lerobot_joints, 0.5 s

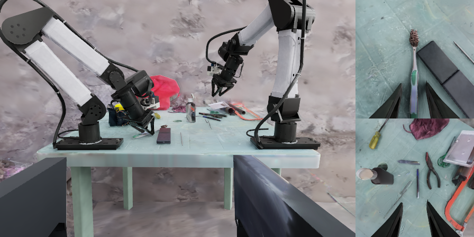R joints 20 88 64 -35 -8 -13, 351 -156 132, 43 31 -85, 58 -81 0, 43. L joints -62 53 12 -18 -14 -21, 132 146 14, 45 -33 -83, -60 -80 0, 43. Camera -657 30 236, 98 0 -21, 0 -100 0
{"right_j1.pos": 20.0, "right_j2.pos": 88.0, "right_j3.pos": 63.6, "right_j4.pos": -34.8, "right_j5.pos": -7.6, "right_j6.pos": -13.4, "right_grip.pos": 46, "left_j1.pos": -62.4, "left_j2.pos": 52.6, "left_j3.pos": 11.9, "left_j4.pos": -18.5, "left_j5.pos": -13.7, "left_j6.pos": -21.2, "left_grip.pos": 47}

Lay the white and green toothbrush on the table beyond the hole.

{"right_j1.pos": 20.0, "right_j2.pos": 88.0, "right_j3.pos": 63.6, "right_j4.pos": -35.0, "right_j5.pos": -7.9, "right_j6.pos": -13.9, "right_grip.pos": 47, "left_j1.pos": -62.4, "left_j2.pos": 52.9, "left_j3.pos": 11.9, "left_j4.pos": -19.1, "left_j5.pos": -13.2, "left_j6.pos": -21.5, "left_grip.pos": 0}
